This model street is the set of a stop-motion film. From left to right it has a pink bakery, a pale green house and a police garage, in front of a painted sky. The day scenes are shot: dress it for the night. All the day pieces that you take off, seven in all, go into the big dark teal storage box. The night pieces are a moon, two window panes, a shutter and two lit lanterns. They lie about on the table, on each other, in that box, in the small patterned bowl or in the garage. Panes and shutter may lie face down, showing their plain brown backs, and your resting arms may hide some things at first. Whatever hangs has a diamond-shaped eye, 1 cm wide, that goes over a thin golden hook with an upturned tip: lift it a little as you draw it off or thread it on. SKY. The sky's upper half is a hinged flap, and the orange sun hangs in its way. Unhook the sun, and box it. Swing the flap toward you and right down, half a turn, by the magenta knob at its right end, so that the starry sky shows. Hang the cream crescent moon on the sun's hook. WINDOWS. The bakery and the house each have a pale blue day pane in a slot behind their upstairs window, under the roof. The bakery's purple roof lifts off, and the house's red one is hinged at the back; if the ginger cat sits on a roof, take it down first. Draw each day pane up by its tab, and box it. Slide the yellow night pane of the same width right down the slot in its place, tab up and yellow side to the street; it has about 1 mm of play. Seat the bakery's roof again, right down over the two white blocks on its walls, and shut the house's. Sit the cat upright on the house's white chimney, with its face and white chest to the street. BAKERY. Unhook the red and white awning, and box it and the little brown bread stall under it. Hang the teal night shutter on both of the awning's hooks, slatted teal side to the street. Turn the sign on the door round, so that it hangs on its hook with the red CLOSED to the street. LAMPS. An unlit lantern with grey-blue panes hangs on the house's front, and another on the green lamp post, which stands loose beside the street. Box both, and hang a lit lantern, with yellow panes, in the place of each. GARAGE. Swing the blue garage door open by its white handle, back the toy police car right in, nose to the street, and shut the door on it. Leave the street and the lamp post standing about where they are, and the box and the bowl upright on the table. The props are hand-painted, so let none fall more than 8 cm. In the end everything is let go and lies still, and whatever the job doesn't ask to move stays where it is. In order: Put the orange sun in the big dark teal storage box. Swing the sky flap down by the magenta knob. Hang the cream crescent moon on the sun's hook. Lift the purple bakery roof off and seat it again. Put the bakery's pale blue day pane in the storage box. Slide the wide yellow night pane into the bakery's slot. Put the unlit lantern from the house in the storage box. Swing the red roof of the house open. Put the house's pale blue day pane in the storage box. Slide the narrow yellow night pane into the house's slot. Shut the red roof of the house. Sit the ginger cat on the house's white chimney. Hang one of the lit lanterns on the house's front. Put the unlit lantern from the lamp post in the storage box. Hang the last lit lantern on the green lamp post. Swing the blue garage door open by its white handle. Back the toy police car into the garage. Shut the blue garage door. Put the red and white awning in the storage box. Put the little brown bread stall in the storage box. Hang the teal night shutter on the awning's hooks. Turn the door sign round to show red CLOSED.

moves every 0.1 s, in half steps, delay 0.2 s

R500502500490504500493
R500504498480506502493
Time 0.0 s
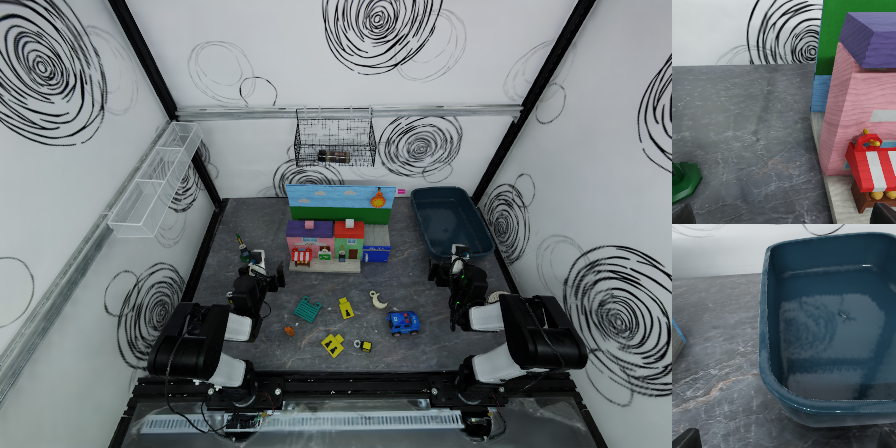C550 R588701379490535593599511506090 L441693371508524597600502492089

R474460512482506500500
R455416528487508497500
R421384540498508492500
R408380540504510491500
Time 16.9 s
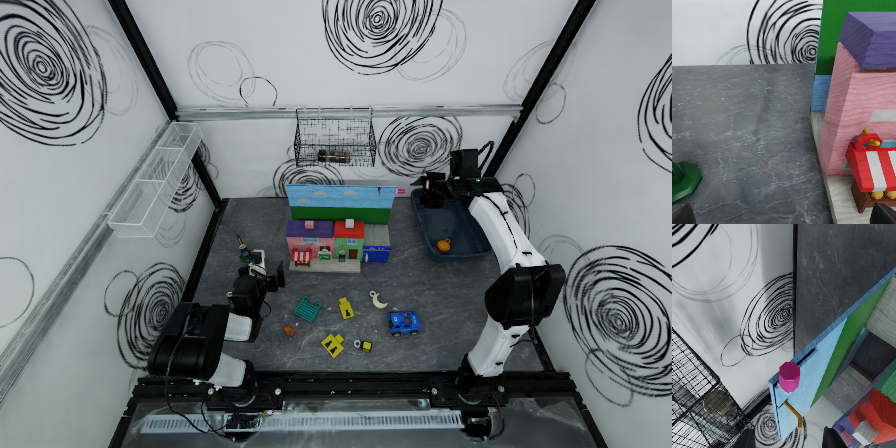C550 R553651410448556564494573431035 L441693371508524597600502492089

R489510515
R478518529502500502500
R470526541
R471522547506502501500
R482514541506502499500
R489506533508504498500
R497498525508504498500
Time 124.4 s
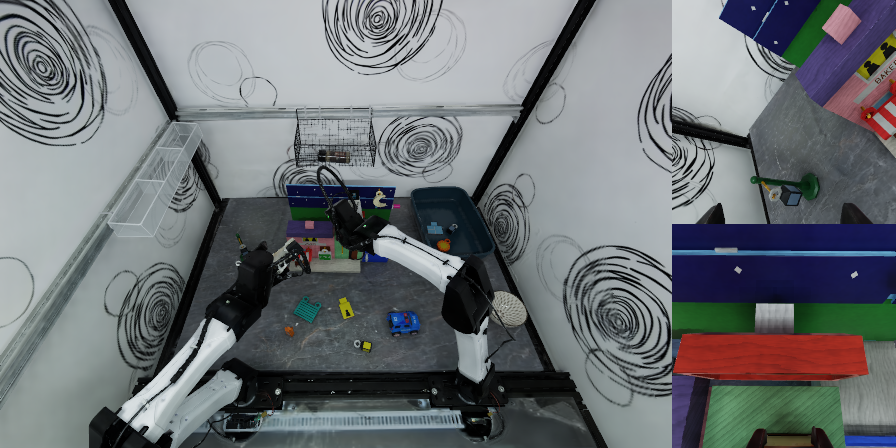C550 R511674393497567574600504500024 L453660359496540591556577469059

R503466495500498500500
R502474498
R498484500
R500496500
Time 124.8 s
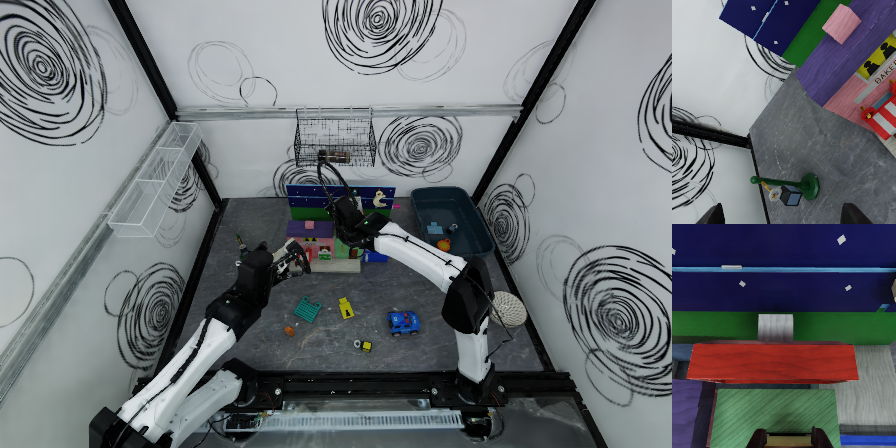C550 R511669393496567574600505500024 L453660359496540591556577469059

hold
R500506498
R500504500
R500504500
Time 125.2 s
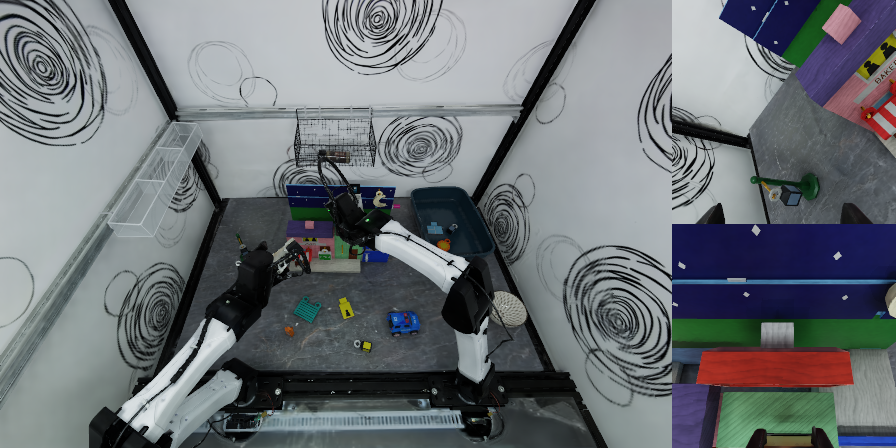C550 R511669393496567574600505500024 L453660359496540591556577469059

R498504500
hold
hold
hold
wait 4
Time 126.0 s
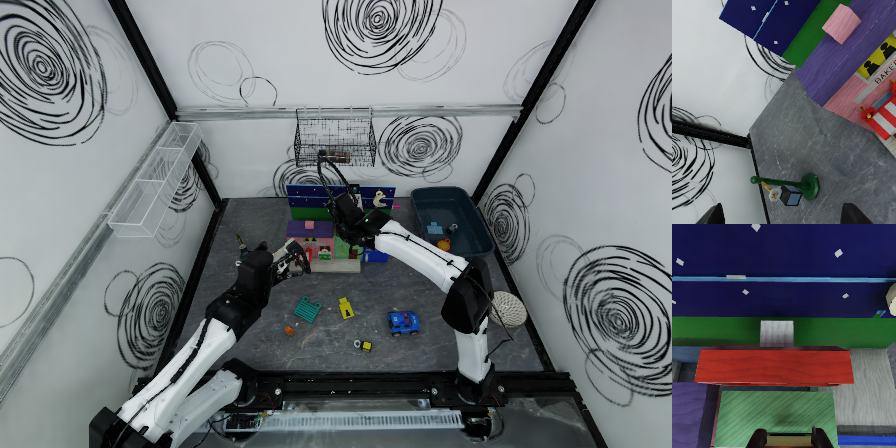C550 R511669393496567574600504501024 L453660359496540591556577469059

hold
R513462493503502505490
R525424484506504511490
R572432472502510510490
R616442459496514511490
R660450447494522511490
R678462443492528510490
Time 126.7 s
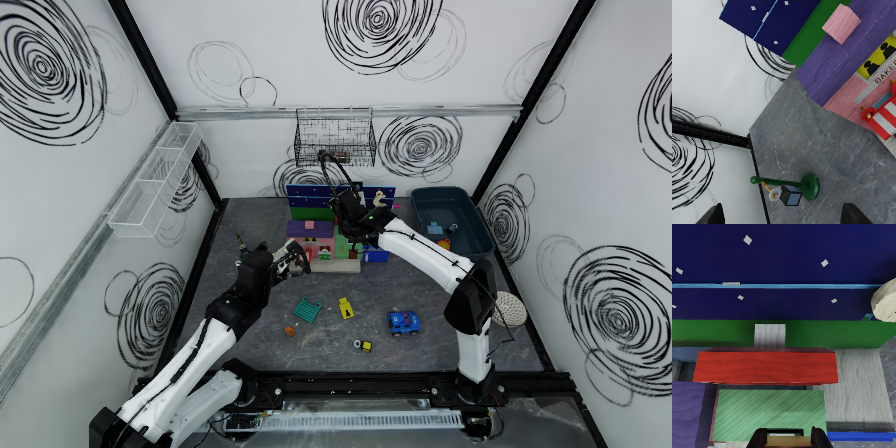C550 R521663390498568573600506497023 L453660359496540591556577469059

R678474452492534510490
R673484459492536512490
R670506484494540511490
R666524503499542513490
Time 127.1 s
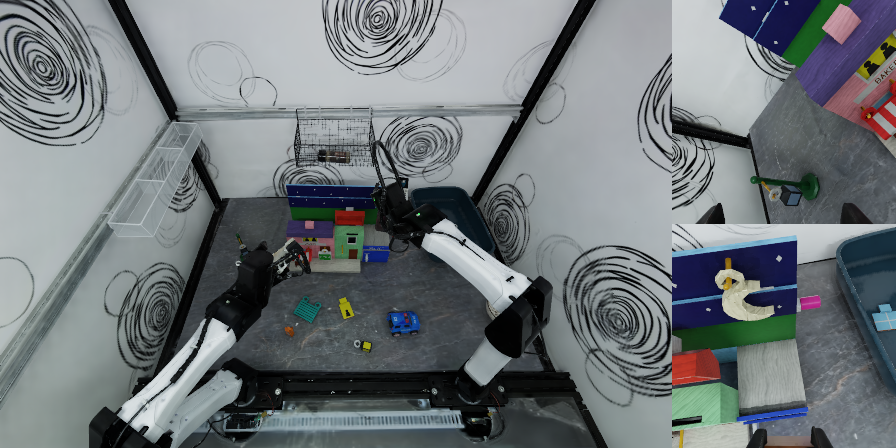C550 R551657386508570571597511478023 L453660359496540591556577469059

R650564533495542507490
R635596555493538506490
R618612573495534505490
R610624583495530503490
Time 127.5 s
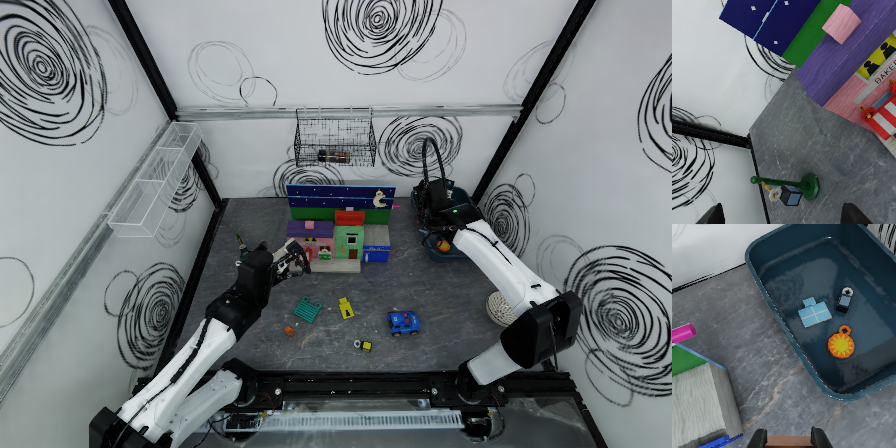C550 R579666391524574563588510454023 L453660359496540591556577469059

R592620574498524502490
R576606568504520501490
R540608543508510500490
R512614526508504500490
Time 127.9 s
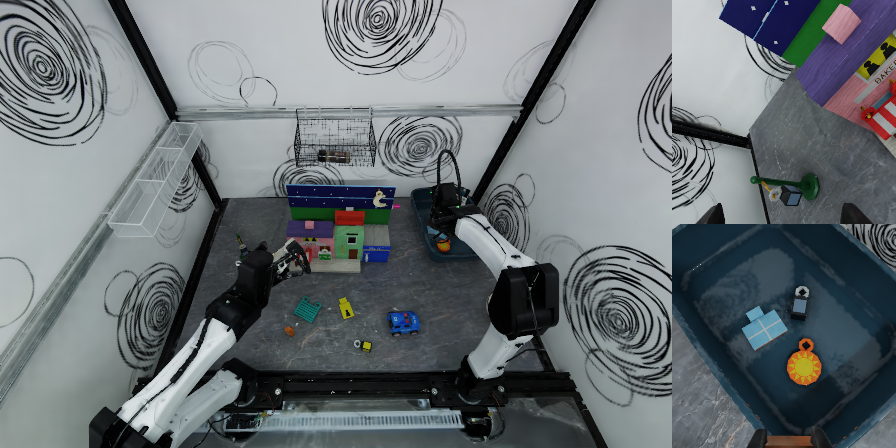C550 R596687401533577554580507441023 L453660359496540591556577469059

R495606507506500501490
R495588503504498501490
R493558497502498500490
R494540493500498500490
